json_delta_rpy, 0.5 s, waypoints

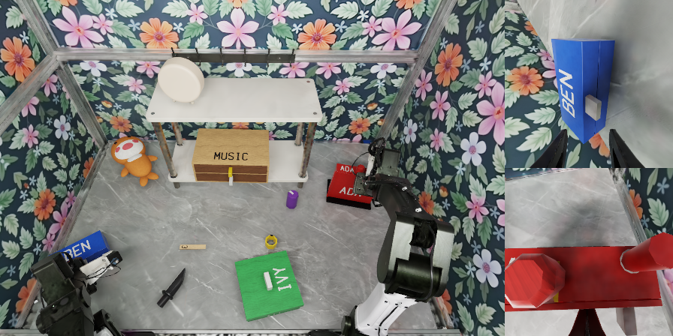R 439 -421 124, 61 -14 -78, -23 -97 0, 0. L 177 431 82, 62 41 -67, -55 -38 -74, 42. Camera -130 -44 883, 64 -1 -76, 0 -100 1

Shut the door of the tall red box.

{"right": {"position": {"x": 2.9, "y": 0.3, "z": 3.8}, "rotation": {"roll": -0.5, "pitch": -1.0, "yaw": -0.1}}, "left": {"position": {"x": 0.2, "y": -0.5, "z": -0.1}, "rotation": {"roll": 0.6, "pitch": 0.2, "yaw": -0.7}}}
